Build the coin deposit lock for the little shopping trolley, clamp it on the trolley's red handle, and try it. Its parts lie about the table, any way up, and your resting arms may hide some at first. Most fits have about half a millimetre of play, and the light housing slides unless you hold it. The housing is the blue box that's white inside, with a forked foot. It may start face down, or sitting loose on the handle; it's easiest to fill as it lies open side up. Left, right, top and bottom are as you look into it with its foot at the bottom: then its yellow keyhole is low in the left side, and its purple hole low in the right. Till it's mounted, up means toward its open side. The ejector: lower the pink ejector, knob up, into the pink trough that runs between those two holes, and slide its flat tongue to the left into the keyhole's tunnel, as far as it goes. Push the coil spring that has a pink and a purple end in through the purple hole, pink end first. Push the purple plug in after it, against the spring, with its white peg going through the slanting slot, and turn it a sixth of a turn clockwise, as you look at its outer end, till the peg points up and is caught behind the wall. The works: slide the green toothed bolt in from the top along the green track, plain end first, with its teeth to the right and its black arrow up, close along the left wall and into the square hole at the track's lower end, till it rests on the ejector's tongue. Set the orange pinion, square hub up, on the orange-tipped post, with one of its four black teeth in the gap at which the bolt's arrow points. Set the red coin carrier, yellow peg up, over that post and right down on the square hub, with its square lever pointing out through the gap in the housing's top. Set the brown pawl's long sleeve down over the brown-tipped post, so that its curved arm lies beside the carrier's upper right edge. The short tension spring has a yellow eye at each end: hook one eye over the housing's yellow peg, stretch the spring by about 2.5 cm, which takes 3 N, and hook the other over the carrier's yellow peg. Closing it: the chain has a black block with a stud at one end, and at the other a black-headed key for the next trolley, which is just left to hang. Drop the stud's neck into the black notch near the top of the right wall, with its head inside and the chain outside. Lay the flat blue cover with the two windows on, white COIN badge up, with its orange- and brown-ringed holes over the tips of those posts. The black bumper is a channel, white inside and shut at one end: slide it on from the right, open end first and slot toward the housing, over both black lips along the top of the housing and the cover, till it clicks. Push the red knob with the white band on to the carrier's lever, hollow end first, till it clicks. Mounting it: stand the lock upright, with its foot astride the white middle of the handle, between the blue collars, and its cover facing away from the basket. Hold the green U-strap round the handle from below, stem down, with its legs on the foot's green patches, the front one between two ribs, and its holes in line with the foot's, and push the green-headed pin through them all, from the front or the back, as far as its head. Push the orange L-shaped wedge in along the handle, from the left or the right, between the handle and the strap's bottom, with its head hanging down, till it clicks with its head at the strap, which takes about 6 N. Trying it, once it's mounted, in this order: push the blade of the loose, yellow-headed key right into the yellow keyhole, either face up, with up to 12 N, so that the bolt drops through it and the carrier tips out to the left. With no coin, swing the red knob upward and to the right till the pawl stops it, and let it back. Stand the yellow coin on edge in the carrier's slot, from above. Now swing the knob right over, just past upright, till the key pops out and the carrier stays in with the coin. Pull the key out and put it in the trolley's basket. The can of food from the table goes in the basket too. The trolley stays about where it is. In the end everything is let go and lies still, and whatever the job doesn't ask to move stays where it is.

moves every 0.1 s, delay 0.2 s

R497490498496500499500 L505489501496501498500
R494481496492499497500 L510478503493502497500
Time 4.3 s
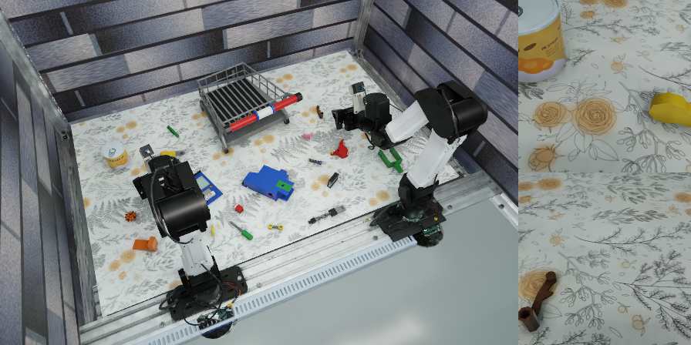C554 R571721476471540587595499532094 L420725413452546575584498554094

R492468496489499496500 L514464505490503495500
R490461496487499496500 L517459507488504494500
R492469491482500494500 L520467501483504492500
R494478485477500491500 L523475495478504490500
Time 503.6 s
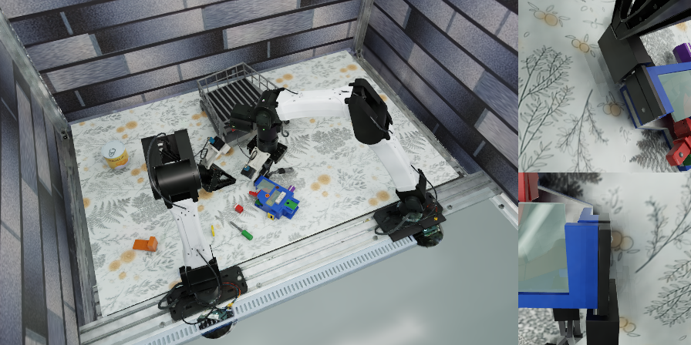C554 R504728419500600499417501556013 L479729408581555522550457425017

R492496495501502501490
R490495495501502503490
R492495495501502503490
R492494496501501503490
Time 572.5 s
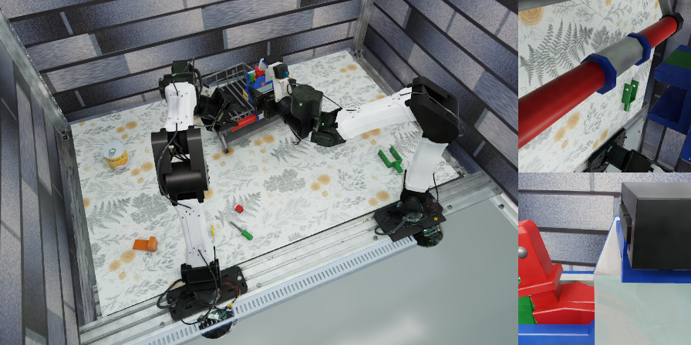C554 R500673450446501584584500554081 L486688433575559530551420531049

R501507501
R500506501
R500506501501499501490
R500508501
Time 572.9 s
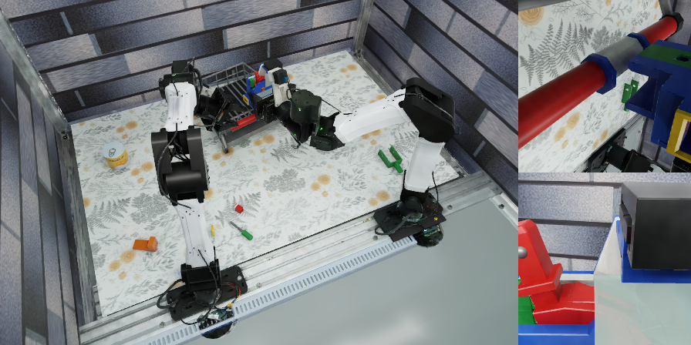C554 R500676450446501584584500554081 L486688433575559530551420531049

R501509502500500499490
R501506502
R501503501
hold
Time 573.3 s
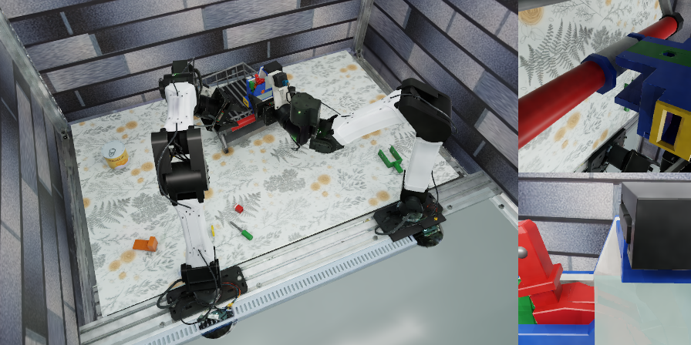C554 R500678450446501584584500554081 L486688433575559530551420531049

hold
hold
hold
hold
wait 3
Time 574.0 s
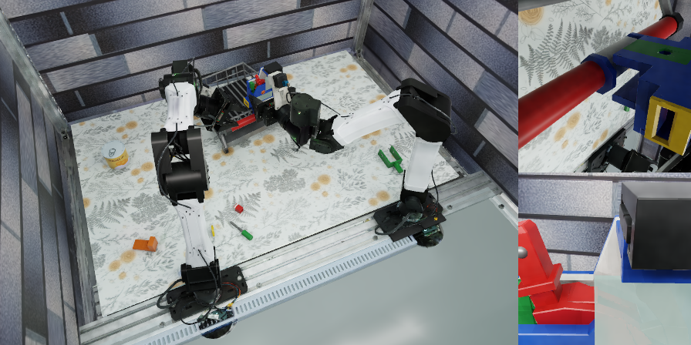C554 R500679451446501584584500554081 L486688433575559530551420531049

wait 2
R499501500
R499503500500499501490
R499505501
R499508501
R499507501
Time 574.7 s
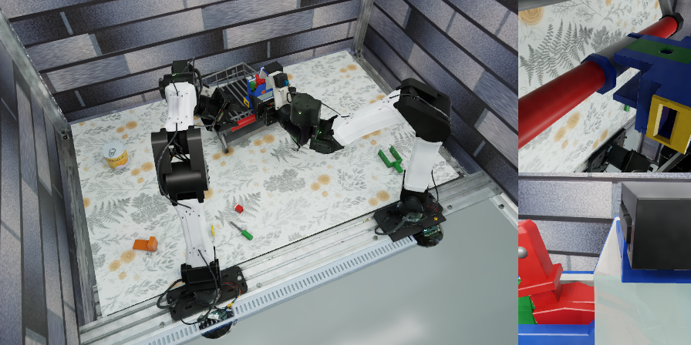C554 R500679451446501584584501554081 L486688433575559530551420531049

R499504500
R498503499
R498503499
R498503499
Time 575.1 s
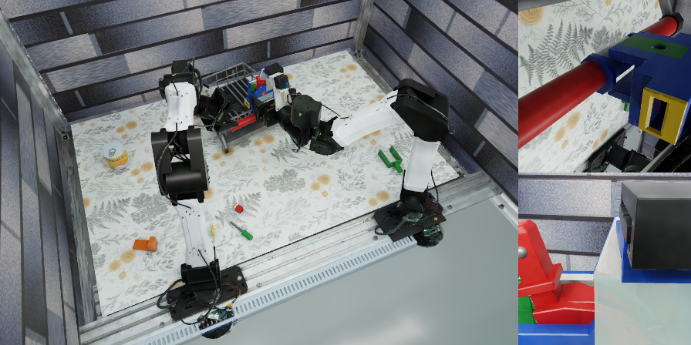C554 R501680451446500584584501554081 L486688433575559530551420531049

R498503499
R498503500
R498503499
R498503499
R497502499
R496502498
R496502498
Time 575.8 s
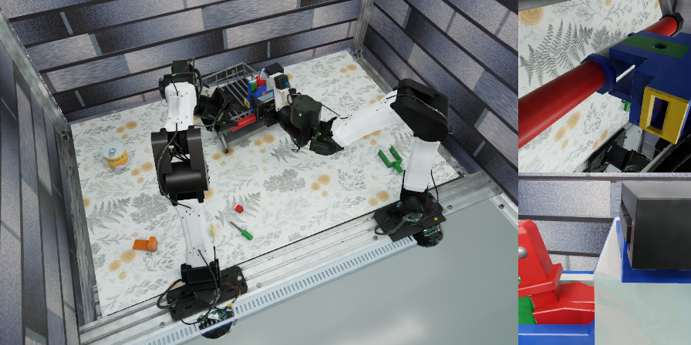C554 R501680451447500585585501553081 L486688433575559530551420531049

R496502499
R497503500
R497502500
R497502499
R498499499
R498500499
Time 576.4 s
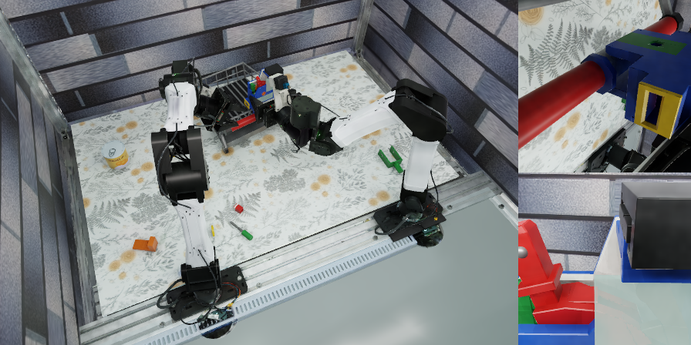C554 R501681451447500585585501553081 L486688433575559530551420531049

R498499499
R496499499
R495499498
R496499499
R496499500
R496499499
R496499499
R496499499
R496499500
R496499500
R496499499
R496498500500499499514
R495498501
R496498501
R501507501499501497490
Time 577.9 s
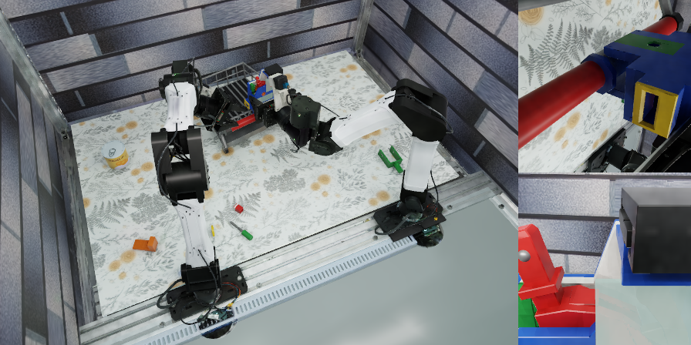C554 R499678451446498584584502554093 L486688433575559530551420531049

R503514501498501495490
R503514500498501495493
R502515499498501494500
R502515499498500494500
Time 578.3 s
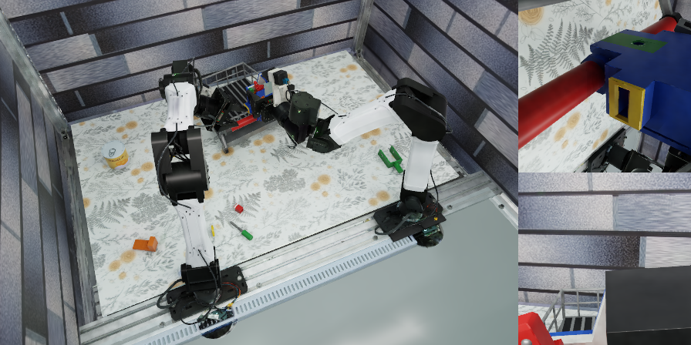C554 R499676452446496584584504554084 L486688433575559530551420531049

R501515499498500494500
R501515499498500494500
R501513498498500495500
R500512498499499496500
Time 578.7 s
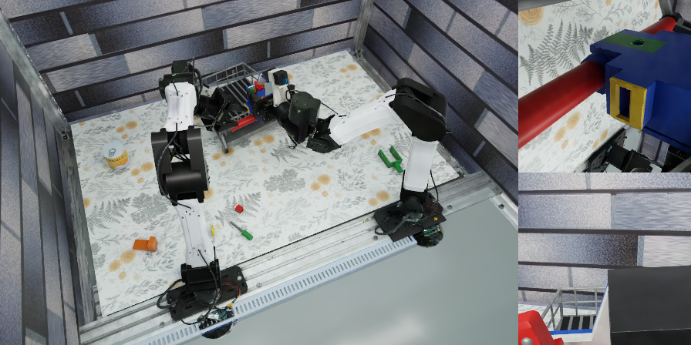C554 R499677452447497585585503553083 L486688433575559530551420531049

R499509498499499497500
R499503498
hold
hold
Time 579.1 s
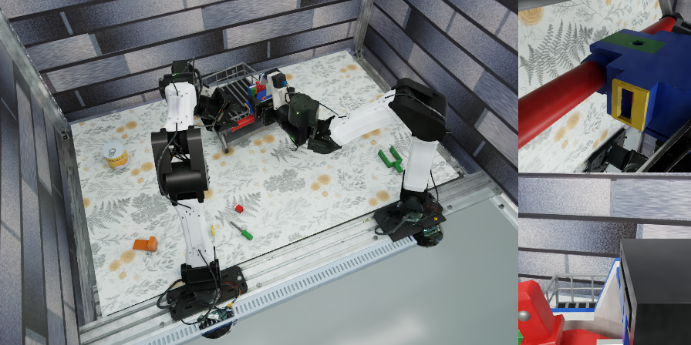C554 R500680452447501585585500553083 L486688433575559530551420531049

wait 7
R499499499500500501511
R499499500500500501511
R500498501500500501506
R502497503
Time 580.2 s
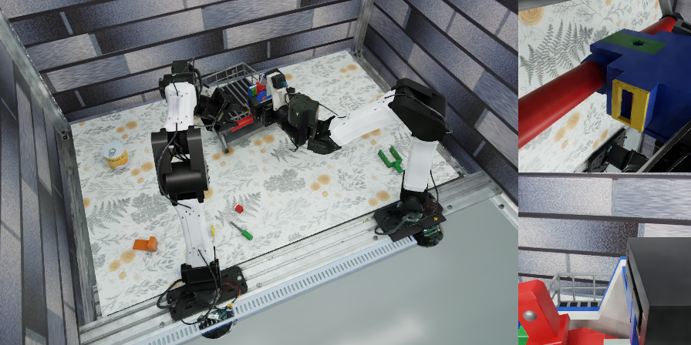C554 R499681451446501584584500554093 L486688433575559530551420531049

R502497503
R502497503
R502497503
R502497503
R502497503
R501497502
R501497501
R500497500
R500497500
R500497500
R500498500
R500498500
R500498500
R500498500
R500498500
R500498500
R500498500
R500498500
R500498500
R500498500
R500498500
R500498500
R500498500
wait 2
R500498500
hold
R508497489
R515496477
R516496465498498498500
R512497456495496497500
R506501467495497496500
